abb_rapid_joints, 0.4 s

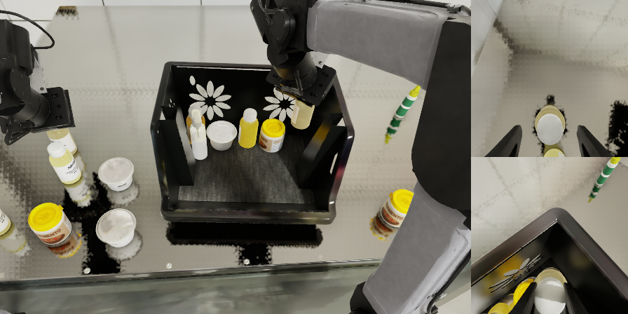R joints 15 99 80 -47 35 52, 407 -218 159, 45 -46 -77, -71 -71 0, 27. L joints 4 95 61 -17 -3 -5, 428 274 100, 60 11 -79, 18 -98 -1, 58. Camera -74 3 556, 63 -12 -76, -12 -99 5
T_ROB_R: MoveAbsJ [14.7,99.1,80.1,-47.5,34.5,52.0], vmax, fine, tool0;
T_ROB_R: g_MoveTo 26.7;
T_ROB_L: MoveAbsJ [3.9,95.2,61.0,-17.3,-3.4,-5.2], vmax, fine, tool0;
T_ROB_L: g_MoveTo 58.5;

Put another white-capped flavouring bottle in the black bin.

T_ROB_R: MoveAbsJ [14.6,102.0,73.5,-38.0,34.1,51.3], vmax, fine, tool0;
T_ROB_R: g_MoveTo 0.0;
T_ROB_L: MoveAbsJ [3.9,96.5,58.1,-11.5,-3.1,-5.4], vmax, fine, tool0;
